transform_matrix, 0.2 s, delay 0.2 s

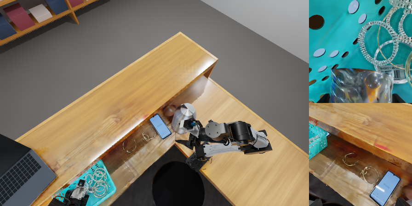R 146 -204 386, 72 47 -52, 54 -84 -1, 79. L 315 356 80, 48 -19 -86, -78 -54 -32, 68. Camera 68 21 1092, 34 -30 -89, -67 -75 0
right matrix: 0.438 0.541 0.718 0.146 0.274 -0.841 0.466 -0.204 0.856 -0.007 -0.517 0.386; gripper: 0.079
left matrix: 0.403 -0.778 0.482 0.315 -0.819 -0.541 -0.188 0.356 0.408 -0.319 -0.856 0.080; gripper: 0.068

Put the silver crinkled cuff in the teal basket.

right matrix: 0.440 0.541 0.717 0.146 0.275 -0.841 0.465 -0.204 0.855 -0.007 -0.519 0.386
left matrix: 0.382 -0.797 0.468 0.318 -0.821 -0.525 -0.223 0.354 0.424 -0.299 -0.855 0.062; gripper: 0.064
